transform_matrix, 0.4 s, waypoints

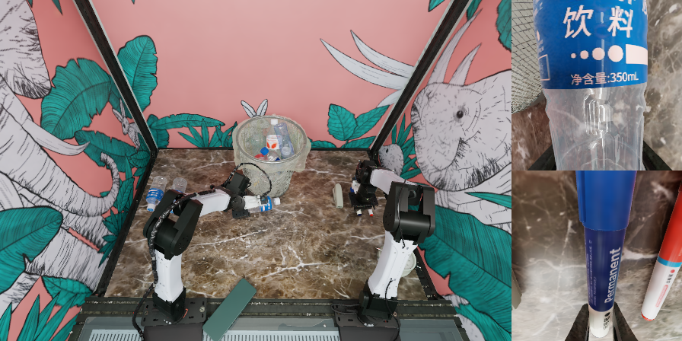R 384 -391 21, 0 -14 -99, -1 -99 14, 19. L 384 93 27, 36 -26 -89, -93 -15 -33, 60. Camera -118 50 884, 64 0 -77, 1 -100 1
right matrix: 1.000 -0.013 0.003 0.384 -0.013 -0.990 -0.141 -0.391 0.005 0.141 -0.990 0.021; gripper: 0.019
left matrix: 0.048 -0.930 0.364 0.384 -0.953 -0.152 -0.263 0.093 0.300 -0.334 -0.894 0.027; gripper: 0.060

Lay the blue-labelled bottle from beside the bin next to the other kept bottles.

right matrix: 1.000 -0.013 -0.019 0.378 -0.015 -0.991 -0.133 -0.387 -0.017 0.133 -0.991 0.025; gripper: 0.035
left matrix: 0.239 -0.915 0.326 0.334 -0.925 -0.317 -0.212 0.133 0.297 -0.251 -0.921 0.087; gripper: 0.045
